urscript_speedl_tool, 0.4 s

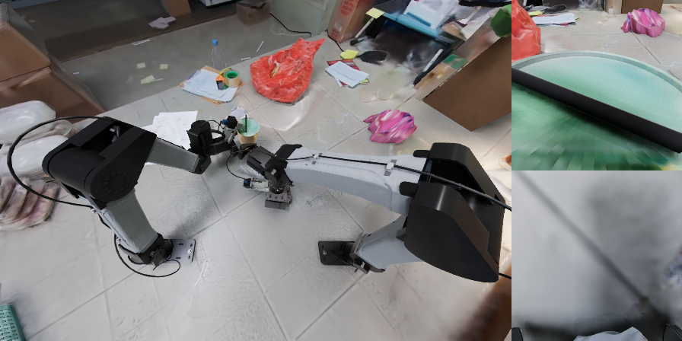R 77 538 148, 5 100 -3, 15 2 99, 91. L -28 465 359, 88 17 44, 45 -1 -89, 92. Camera 553, 0 91 42, 100 0 0

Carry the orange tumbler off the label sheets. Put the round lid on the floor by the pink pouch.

speedl(in_tool([0.000, -0.001, -0.002, 0.00, 0.01, -0.02]), a=5) # right
rq_move(1) # right
speedl(in_tool([-0.002, 0.002, 0.001, 0.00, 0.00, 0.00]), a=5) # left
rq_move(0) # left
